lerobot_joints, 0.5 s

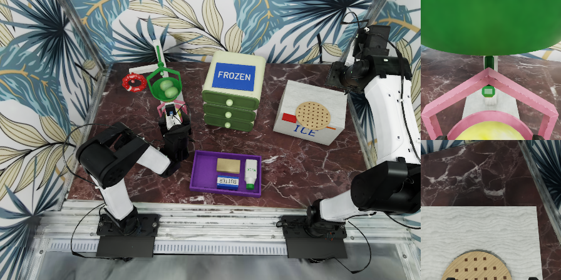R joints -6 85 91 -56 7 9, 388 -369 287, 60 -19 -77, -30 -95 -1, 50. L joints -38 104 28 65 -52 -8, 377 173 123, 96 23 -14, 24 -97 0, 58. Camera -127 11 844, 48 3 -88, 1 -100 -2
{"right_j1.pos": -6.3, "right_j2.pos": 84.8, "right_j3.pos": 90.9, "right_j4.pos": -56.1, "right_j5.pos": 6.5, "right_j6.pos": 8.9, "right_grip.pos": 56, "left_j1.pos": -38.3, "left_j2.pos": 103.7, "left_j3.pos": 28.1, "left_j4.pos": 65.2, "left_j5.pos": -51.9, "left_j6.pos": -8.4, "left_grip.pos": 65}

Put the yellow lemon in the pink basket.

{"right_j1.pos": -6.3, "right_j2.pos": 84.8, "right_j3.pos": 90.9, "right_j4.pos": -56.1, "right_j5.pos": 6.5, "right_j6.pos": 8.9, "right_grip.pos": 56, "left_j1.pos": -36.5, "left_j2.pos": 112.7, "left_j3.pos": 29.3, "left_j4.pos": 73.5, "left_j5.pos": -49.9, "left_j6.pos": -7.3, "left_grip.pos": 62}
